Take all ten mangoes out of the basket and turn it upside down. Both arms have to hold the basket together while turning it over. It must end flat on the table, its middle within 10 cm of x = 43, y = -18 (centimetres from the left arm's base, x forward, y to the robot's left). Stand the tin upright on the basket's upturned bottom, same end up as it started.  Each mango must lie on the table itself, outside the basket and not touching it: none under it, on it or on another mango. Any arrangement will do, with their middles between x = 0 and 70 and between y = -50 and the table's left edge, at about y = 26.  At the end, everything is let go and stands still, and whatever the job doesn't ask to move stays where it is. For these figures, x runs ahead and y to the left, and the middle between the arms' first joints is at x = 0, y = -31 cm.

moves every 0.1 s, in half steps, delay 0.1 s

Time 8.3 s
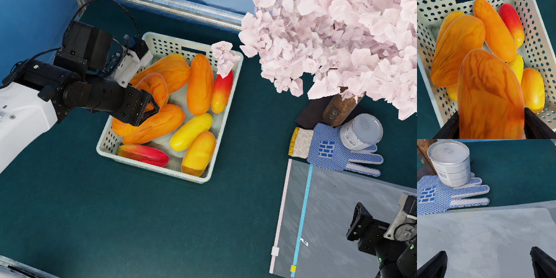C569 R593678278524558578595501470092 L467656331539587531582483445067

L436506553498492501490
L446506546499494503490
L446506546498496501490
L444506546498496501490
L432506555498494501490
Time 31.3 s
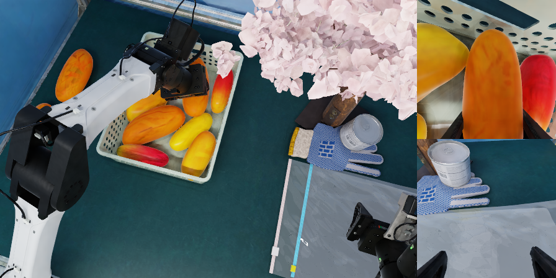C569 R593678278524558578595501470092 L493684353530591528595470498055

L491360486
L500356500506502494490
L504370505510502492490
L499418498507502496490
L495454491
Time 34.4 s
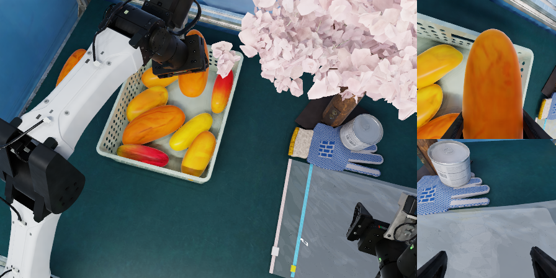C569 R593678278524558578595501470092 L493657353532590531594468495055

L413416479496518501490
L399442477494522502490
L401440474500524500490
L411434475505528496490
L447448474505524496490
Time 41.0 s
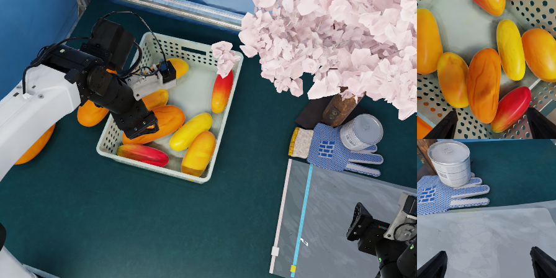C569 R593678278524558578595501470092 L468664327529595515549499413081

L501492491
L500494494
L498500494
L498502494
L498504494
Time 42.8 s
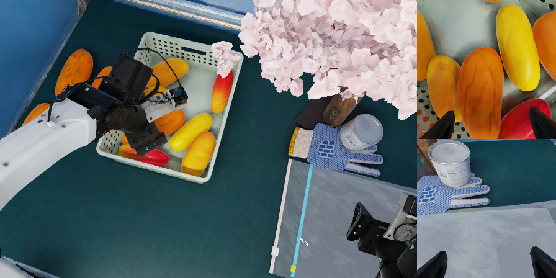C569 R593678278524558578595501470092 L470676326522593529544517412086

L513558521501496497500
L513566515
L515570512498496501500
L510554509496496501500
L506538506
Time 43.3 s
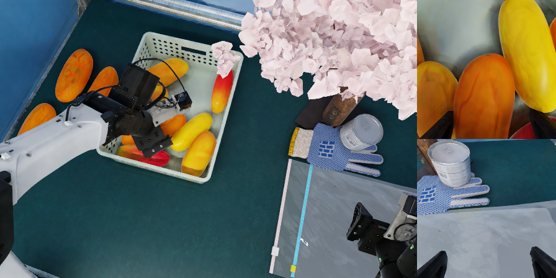C569 R593678278524558578595501470092 L472684328522593530544518412086

L501528504
L501524504
L500526500494498502460
L497528497492498503460
L491510486489498504460
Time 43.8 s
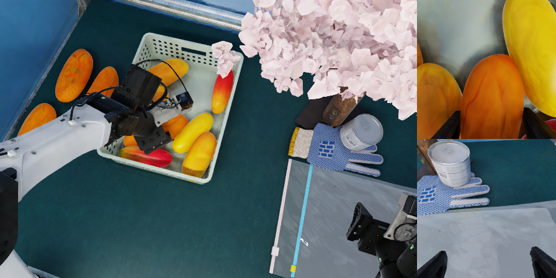C569 R593678278524558578595501470092 L472685328522593530545518412067

L485494480487498504460
L482462479487498504460
L482432479487498504460
L489398487492498503490
L497380497
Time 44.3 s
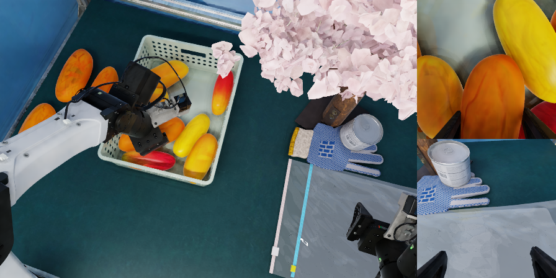C569 R593678278524558578595501470092 L470680325519595525544515412066

L503390509503498497490
L506408517506498494490
L503448509
L500474506
L500486506
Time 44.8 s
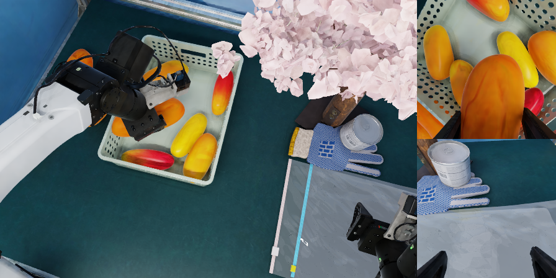C569 R593678278524558578595501470092 L471663327520594528545517412066

L503488508
L504486511
L504486513
L504486513
L503492509
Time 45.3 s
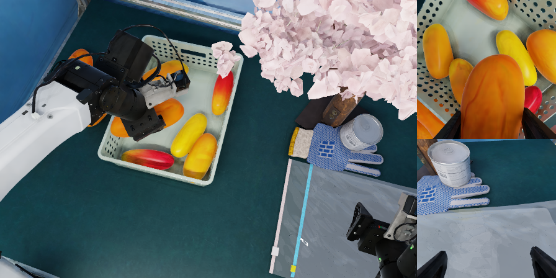C569 R593678278524558578595501470092 L471662327520594528544516412066

L502498506
hold
hold
hold
hold
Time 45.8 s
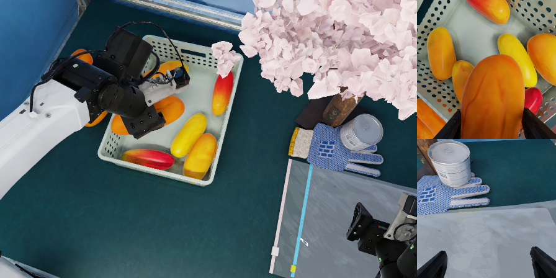C569 R593678278524558578595501470092 L472661327521594528545516412066

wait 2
L475494487498496501490
L449484475499490503490
L451484474499490503490
L439482462499488503490
L433486457499486503490
L415492448495482504490
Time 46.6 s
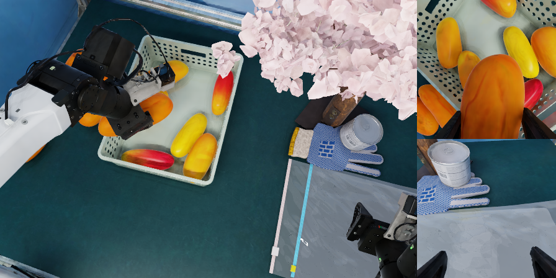C569 R593678278524558578595501470092 L464657325521593531551517415066

L434494459495486504490
L435496458497482503490
L432504453495480504490
L415506446495474504490
L434502459496478506490
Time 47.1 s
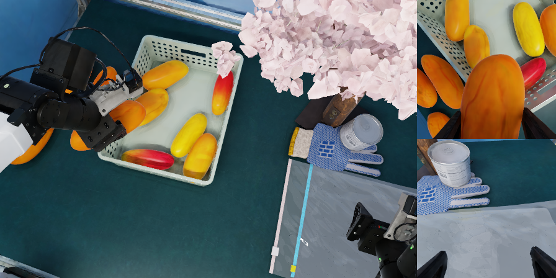C569 R593678278524558578595501470092 L451655319517593532561516422066

L434504459497480505490
L430512456496480506490
L411516448496476506490
L436510460496482506490
L438512460497484505490
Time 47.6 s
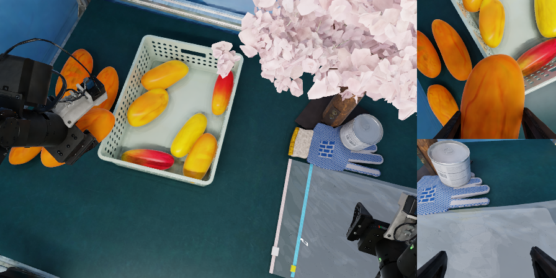C569 R593678278524558578595501470092 L437653312513593535572516433066

L434522459496484506490
L416528450496480506490
L416528452497484505490
L421532453499490504490
L426536455499494504490
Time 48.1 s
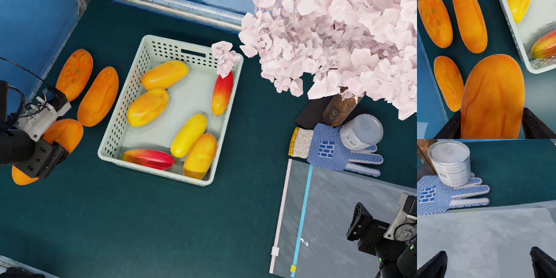C569 R593678278524558578595501470092 L422655306506593537582516446066

L430540460501498504490
L434542465503500503490
L432546468503500503490
L457534479503504503490
L459534480504504505490
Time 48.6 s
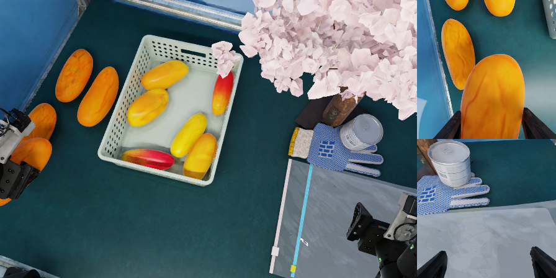C569 R593678278524558578595501470092 L405662298501593538588517455066

L455538479506502504490
L438548472503498503490
L453540478501500504490
L456540483503500503490
L456548481501498504490
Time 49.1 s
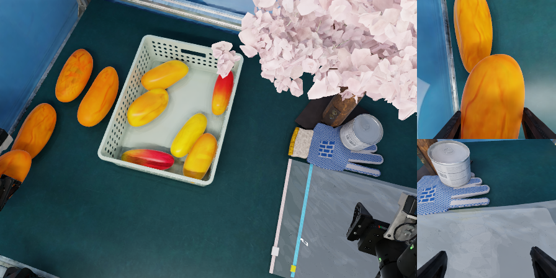C569 R593678278524558578595501470092 L394668293497592540591519462066

L442562471501492502490
L459550480
L477558487500502500490
L492570494500504500490
L504578486495502497490
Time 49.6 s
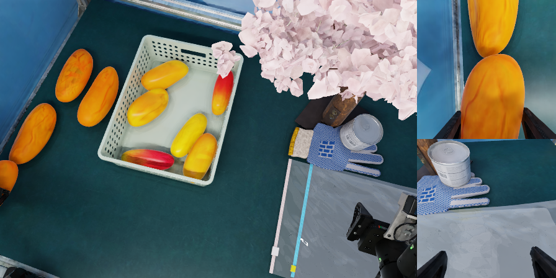C569 R593678278524558578595501470092 L384677289493592540593520470066

L511572484492504496490
L511544488495504497490
L509528490495504497490
L514518485494504496516
L518516479492504494516
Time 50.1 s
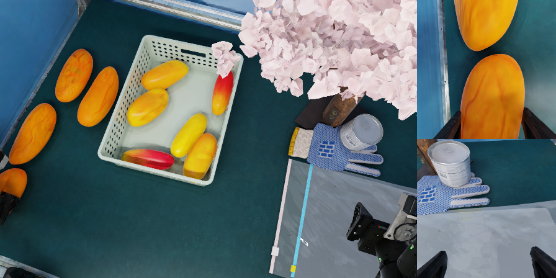C569 R593678278524558578595501470092 L385685288495593537594518470066

L524502471489504491515
L530488465486506490500
L529460461486504490500
L524434465489502491500
L528410478489498493500
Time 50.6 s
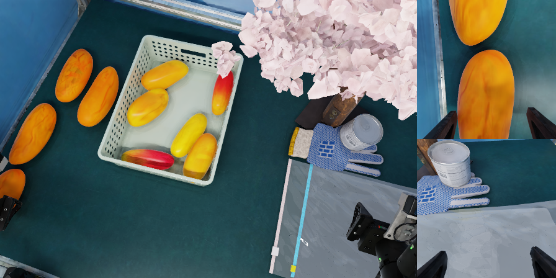C569 R593678278524558578595501470092 L386681285497594535594514470081

L538398487488498496500
L561408513489498497500
L578424531489500499500
L583458533487502500500
L572480531486500503500
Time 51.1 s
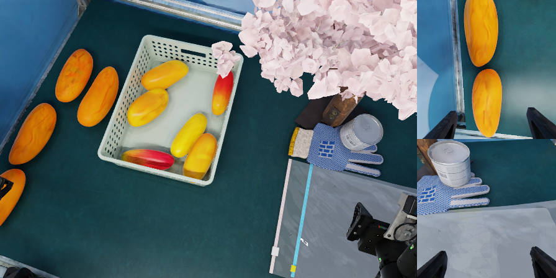C569 R593678278524558578595501470092 L394660293496592538592518466081

L563496531485500505500
L538504519487498504500
L539502523489500506500
L545502527492504507500
L563502538492510507500
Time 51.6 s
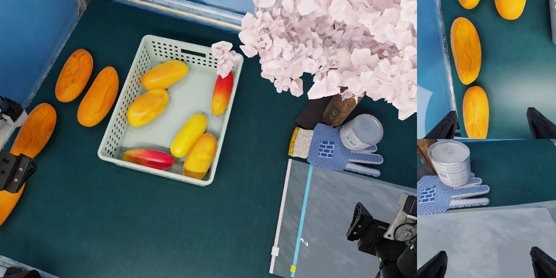C569 R593678278524558578595501470092 L407657300498594534590517461081

L545504527494506506500
L541506528494504506500
L547504533494506508500
L563504544492512509500
L546506531494508508500
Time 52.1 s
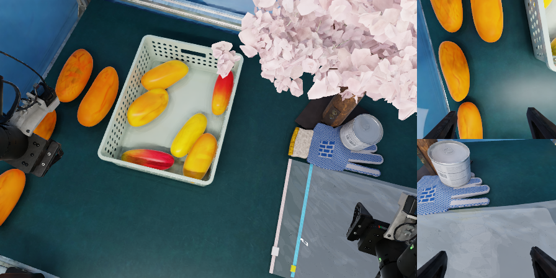C569 R593678278524558578595501470092 L419657308500595532586516452081

L541506528494506508505
L548506530492508509505
L560506541492512509500
L570510540491516510500
L566512535489514510500
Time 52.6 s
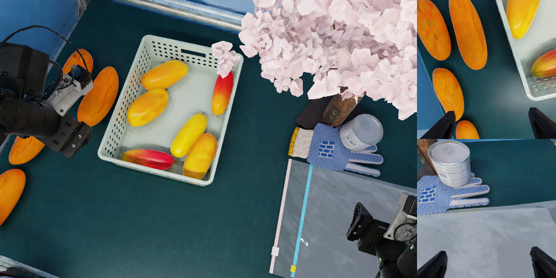C569 R593678278524558578595501470092 L432656317502595530582516445085

L564510533489514512500
L565512535489514512500
L564516533487514513500
L561518530487514513500
L561520530487512513500
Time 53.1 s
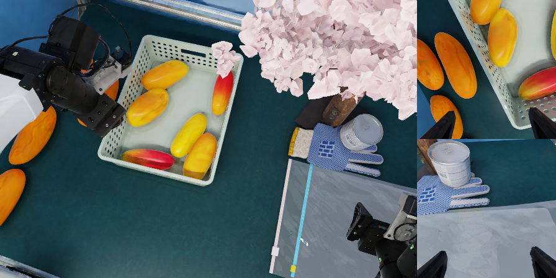C569 R593678278524558578595501470092 L447657328503596527575515436085

L556520528489510512500
L548520524489508512500
L539522516491506511500
L528522509492506513500
L521522506494504513500
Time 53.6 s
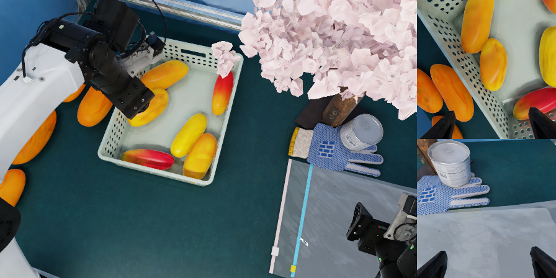C569 R593678278524558578595501470092 L460658337504597524571514431085

L516522505493504511500
L511522503495504510500
L511520501495504510500
L510520499495504510500
L513520500495504510500
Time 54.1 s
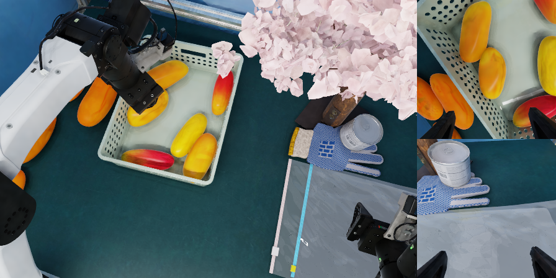C569 R593678278524558578595501470092 L463658340504597524569515430085

L513520500495504510500
L508522497495502510500
L504520492495502510500
L499520490495502510500
L497518491495502510500
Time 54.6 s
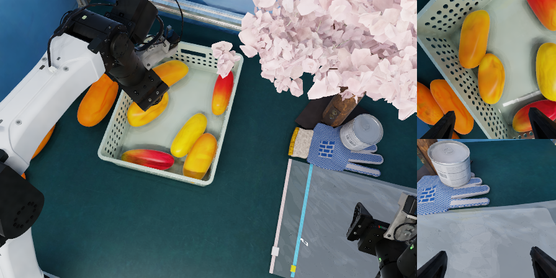C569 R593678278524558578595501470092 L466659341504597525569515429085

L497518491495502510500
L499518490495502510500
L499518492495502510500
L498512494496502506500
L497504497
L496498499
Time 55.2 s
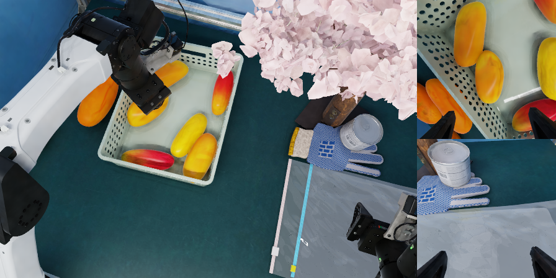C569 R593678278524558578595501470092 L466661340501598522567516428085

L496496501
L499496503
hold
hold
hold
hold
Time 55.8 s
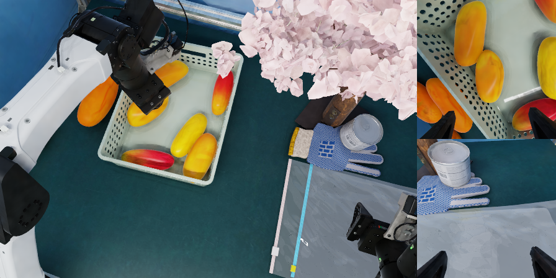C569 R593678278524558578595501470092 L466661340500598522567516428085

hold
L508520518506496498490
L515542537509490495490
L516570541509490495490
L514598535506492498500
L510592524504494499500
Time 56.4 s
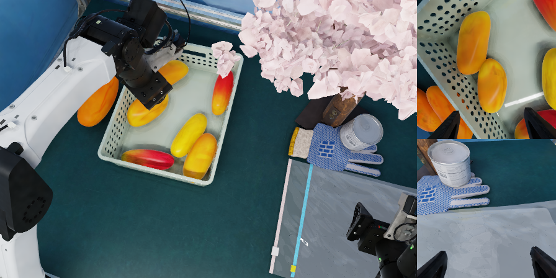C569 R593678278524558578595501470092 L467666344502597525569517429073

L509588520504494499500
L508584518504494499500
L507564515504496499500
L502566506500496500500
L500564500498496501500
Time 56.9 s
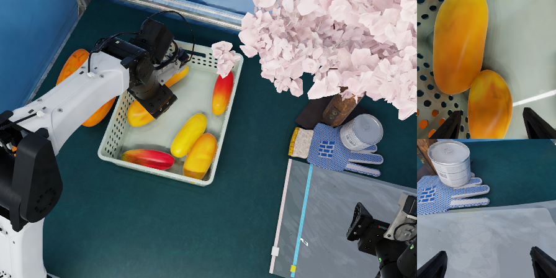C569 R593678278524558578595501470092 L468681346501597524569517430072

L499552496
L497540492496496501500
L497526491495496504460
L494522487495496504460
L489502480491496505460
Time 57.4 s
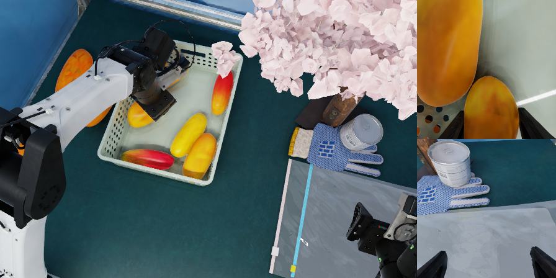C569 R593678278524558578595501470092 L468686345500597524569517430058

L485482473489496506460
L483450470487496506460
L484422472489496506490
L490392482495496504490
L491378486
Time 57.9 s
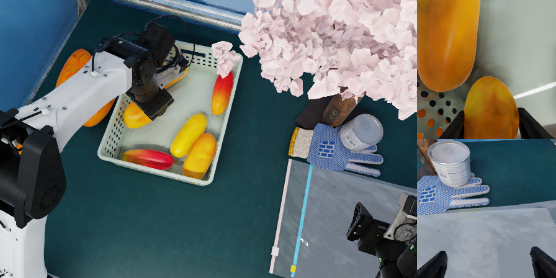C569 R593678278524558578595501470092 L467681343498598518569515429058

L497382497504496499490
L499398504509496495490
L497438497506496498490
L494466489
L494478489
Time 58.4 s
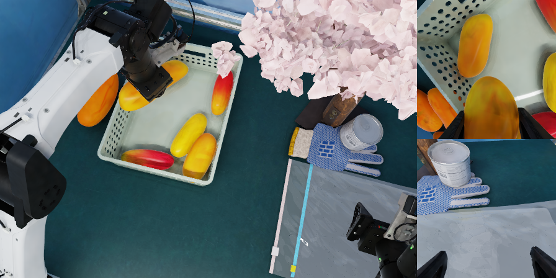C569 R593678278524558578595501470092 L468664346499598522569516430058

L494480494
L497480497
L497478499
L497480499
L497480499
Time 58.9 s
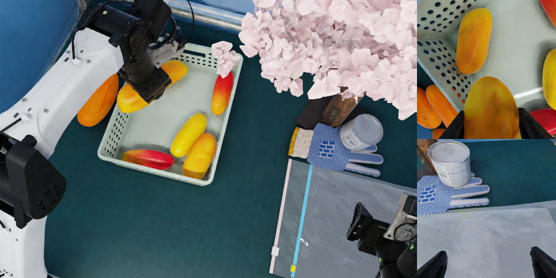C569 R593678278524558578595501470092 L467664344498598521570516430058

L500484500
L500494500
hold
L500508500
L500508500
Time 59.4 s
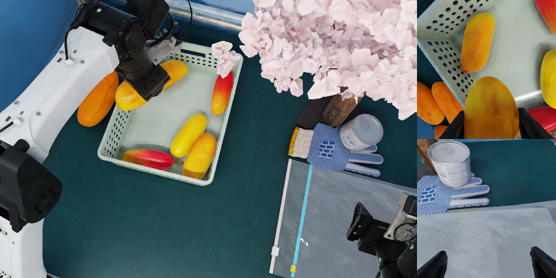C569 R593678278524558578595501470092 L467660345499597523571517431058

L500508500
L500508500
L500508500
L500508500
L500508500
L500506500
L500506500
L500506500
L500506500
L500506500
L500506500
L500506500
L479492488
L461478477499498498490
L441466463501496497490
L427442463509492495490
L423430465515492493490
L449444481515494493490
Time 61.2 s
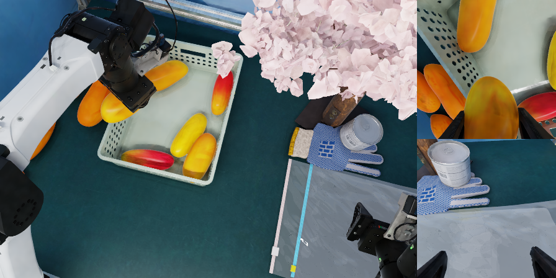C569 R593678278524558578595501470092 L458661337496598519573516433058

L453462478511496494490
L446476472507494496490
L429482458505492496490
L444472472507494496490
L446468476511496494490
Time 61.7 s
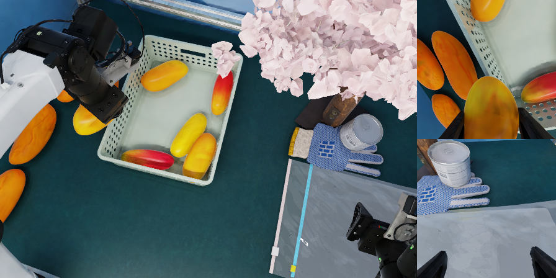C569 R593678278524558578595501470092 L445658329495598519577516438058

L444474472511496494490
L431484458507494496490
L449480473509496495490
L453486478511496494490
L449496479513496494490
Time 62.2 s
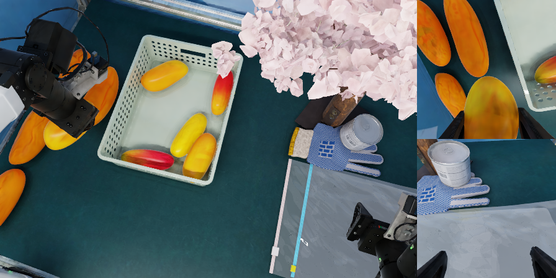C569 R593678278524558578595501470092 L433657322493598521580518443058

L437506470511494494490
L440520478515496495490
L453532491517500494490
L461544496517502494490
L470552506515502495490
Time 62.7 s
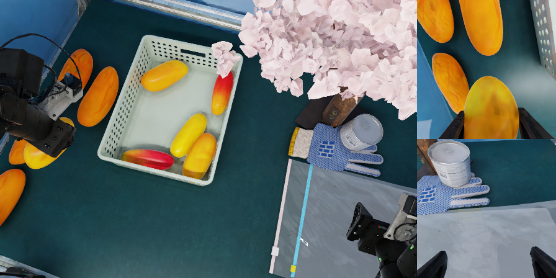C569 R593678278524558578595501470092 L420665315492597522584518448058

L480556509515500495490
L485558511515500495490
L491562510513500496490
L494566508509500495490
L501542515509502495490
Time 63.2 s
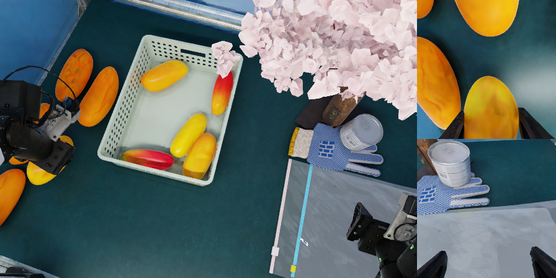C569 R593678278524558578595501470092 L415680310492597522585518450058

L502536512505502496490
L501528508504502494490
L503522501501502496490
L503514495
L501508491494502496516
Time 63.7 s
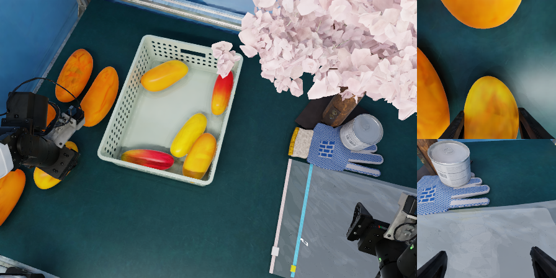C569 R593678278524558578595501470092 L415687310492597523585519450057

L502506487492502496516
L502492480491502497514
L504474473488500496500
L503444472488500496500
L503414478492500496500
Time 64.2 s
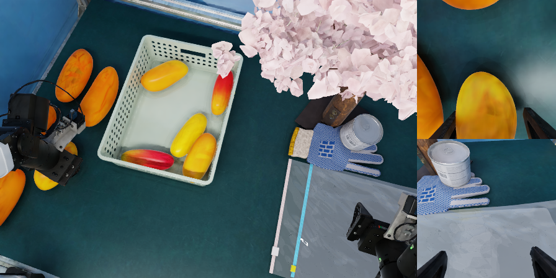C569 R593678278524558578595501470092 L415688307492598517585516449072

L512378498501502496500
L522362508505506496500
L543364528507512496500
L561372538508516497500
L569408542508520497500
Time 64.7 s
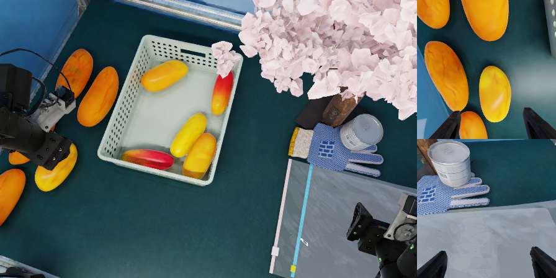C569 R593678278524558578595501470092 L418665312493597523583518447072

L567442543508522497500
L560470541506522498500
L541480528504516499500
L548478541510520499500
L556478549514524497500
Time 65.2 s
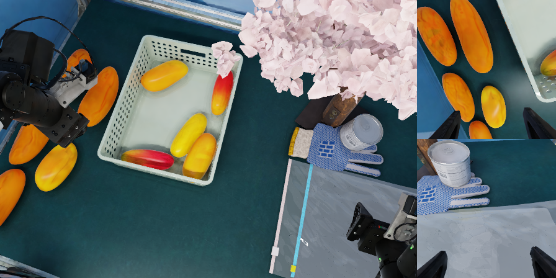C569 R593678278524558578595501470092 L430656321497596528575521438072

L572478562516530497500
L558480554516524497500
L561484556516524497500
L566486558516524497500
L580486568518528496500
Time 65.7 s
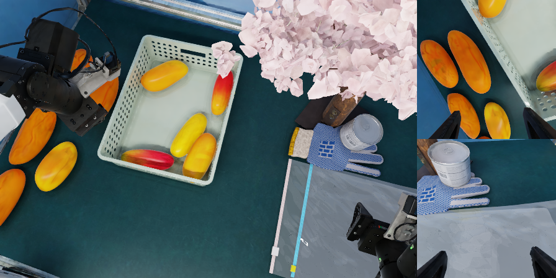C569 R593678278524558578595501470092 L440655329501594533566525429072

L585490571518528496500
L584492569515526495500
L582492569515526495500
L582496568515524495500
L575496559513522496500
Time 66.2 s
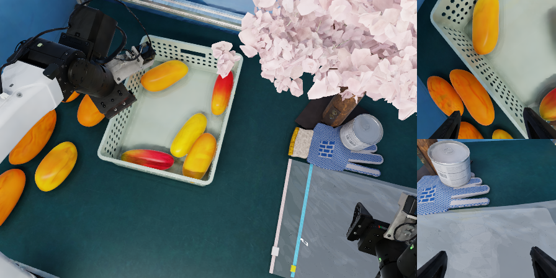C569 R593678278524558578595501470092 L454658340506592538555529421072

L568496553511520494500
L560492545511518494500
L546490535509514495500
L541490528509512495500
L539490527506510494500
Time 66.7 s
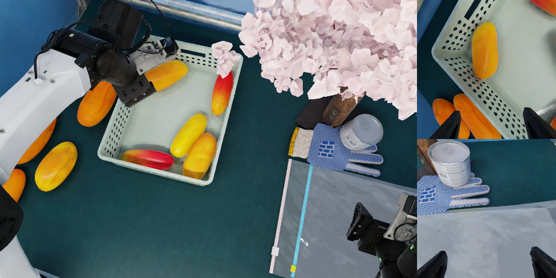C569 R593678278524558578595501470092 L463660348509591540547532418072

L538490525506510494500
L535490524506510494500
L532492521506510494500
L534490520506510494500
L535490522506508494500
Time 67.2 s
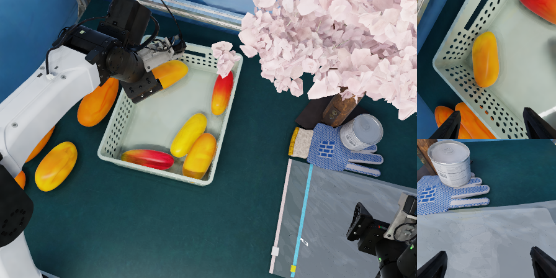C569 R593678278524558578595501470092 L466661350510591541545533417072

L532490519506508494500
L526488514504506494500
L521488512504506494500
L519486513504506494500
L518488509504506494500
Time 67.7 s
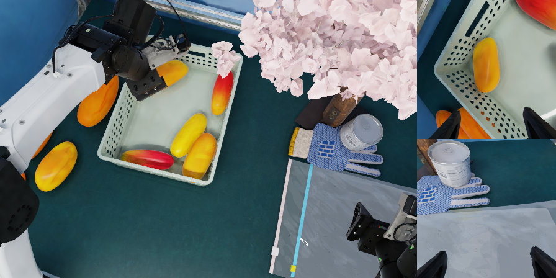C569 R593678278524558578595501470092 L468661352510590542544533417072

L518488509504506494500
L517490507503504495500
L513492506503504495500
L508496504
hold
